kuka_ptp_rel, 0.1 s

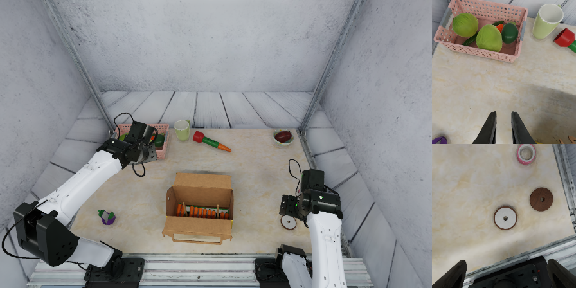R joints -13 47 51 -74 4 5, 153 -352 172, 30 -15 -94, -34 -94 4, 88. L joints -23 83 78 -51 -22 -29, 360 221 243, 62 14 -77, 23 -97 1, 18. Camera -145 -56 875, 66 0 -75, 0 -100 1

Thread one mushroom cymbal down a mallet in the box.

R: PTP_REL {A1 -1.36, A2 -0.53, A3 -3.62, A4 2.95, A5 -0.46, A6 -0.77}
R: GRIP(88.4)
L: PTP_REL {A1 0.04, A2 -0.02, A3 0.07, A4 -0.08, A5 0.03, A6 0.04}
L: GRIP(17.8)
